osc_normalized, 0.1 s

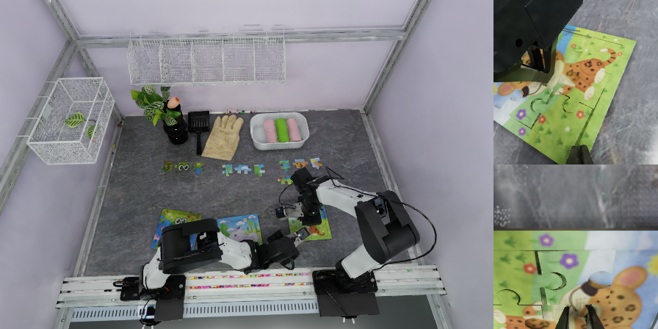R 216 -211 15, 0 -1 -100, 100 4 0, 11. L 141 -164 18, 48 -66 -58, -86 -50 -14, 0. Camera -144 12 970, 53 -1 -85, -3 -100 0

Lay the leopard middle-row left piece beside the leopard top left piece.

[0.007, 0.005, 0.044, 0.003, -0.015, 0.005, 0.91, 0.000, 0.000, 0.002, 0.000, 0.000, 0.000, 1.00]
